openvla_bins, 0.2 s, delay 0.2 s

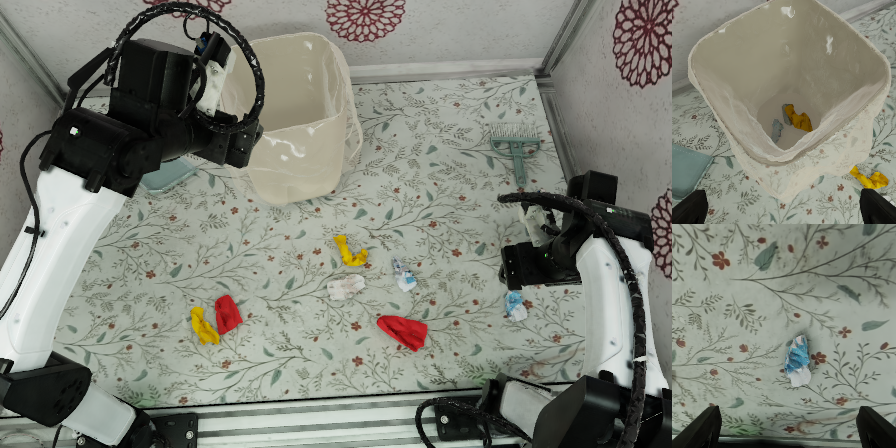R 323 83 799, -4 32 95, 100 -8 6, 80. L -157 -146 683, 27 -29 92, 92 37 -16, 91. Camera 888, -1 -43 -90

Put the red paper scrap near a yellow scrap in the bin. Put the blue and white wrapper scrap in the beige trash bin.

128 134 140 121 133 130 220 123 166 145 105 121 134 252
